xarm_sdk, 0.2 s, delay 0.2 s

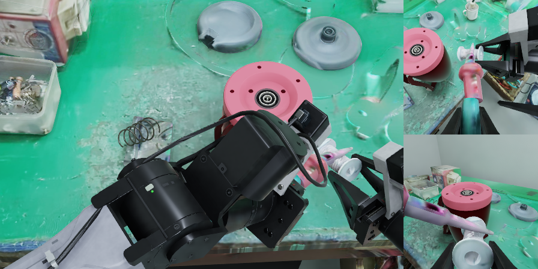R 366 -189 187, 81 57 -11, 58 -82 1, 41. L 295 -86 274, 48 -51 -71, -71 -70 1, 21. Camera -2 3 855, 54 2 -84, 1 -100 -1
right.set_servo_cartesian([365.6, -189.0, 187.3, 175.4, -83.5, 39.7])
right.set_gripper_position(382)
left.set_servo_cartesian([294.9, -86.2, 273.8, 178.8, -44.6, -44.7])
left.set_gripper_position(192)

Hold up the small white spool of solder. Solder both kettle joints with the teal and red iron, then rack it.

right.set_servo_cartesian([369.9, -195.4, 173.7, 183.5, -80.8, 29.3])
right.set_gripper_position(0)
left.set_servo_cartesian([284.5, -66.2, 288.0, 179.6, -45.5, -44.2])
left.set_gripper_position(0)
